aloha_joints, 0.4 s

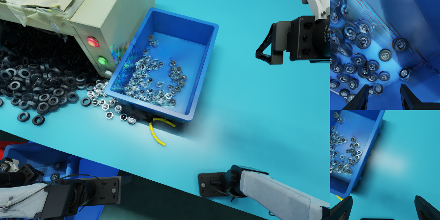R joints -13 77 98 -84 -7 -12, 275 -274 307, 47 2 -89, 1 -100 -2, 92. L joints 81 127 48 -11 0 32, 41 509 -142, -1 -1 -100, 76 -65 0, 49. Camera 59 -7 554, 36 -4 -93, -5 -100 3
[1.419, 2.224, 0.838, -0.197, -0.004, 0.561, 0.53, -0.225, 1.345, 1.714, -1.468, -0.121, -0.206, 1.00]

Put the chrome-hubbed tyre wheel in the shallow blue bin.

[1.413, 2.193, 0.824, -0.209, -0.006, 0.555, 0.53, -0.225, 1.345, 1.714, -1.468, -0.121, -0.206, 1.00]
